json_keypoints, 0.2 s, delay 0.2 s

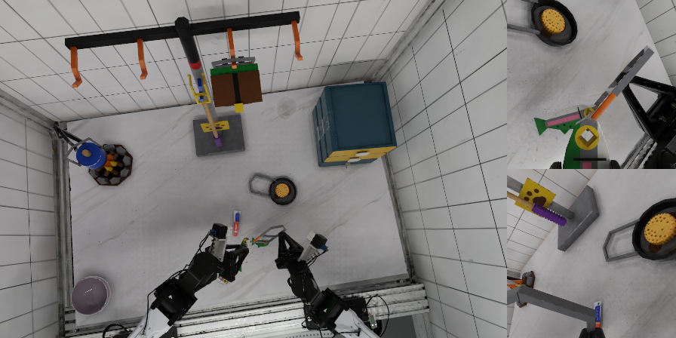R 266 -163 139, 90 25 -35, -13 -63 -77, 4. L 244 -37 186, 30 -74 -61, -43 -67 60, 27. Camera 283 -74 1164, 19 -3 -98, -14 -99 0
{"right": {"points": [157.4, -192.1, 181.9, 267.2, -155.1, 148.5, 264.1, -170.2, 130.2]}, "left": {"points": [208.1, 50.9, 258.6, 233.5, -53.2, 199.7, 253.7, -21.5, 171.3]}}

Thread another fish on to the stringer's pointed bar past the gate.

{"right": {"points": [157.5, -192.3, 181.9, 266.9, -156.2, 146.9, 264.4, -168.8, 131.6]}, "left": {"points": [208.7, 44.2, 257.1, 234.5, -56.2, 194.0, 250.7, -31.4, 172.0]}}
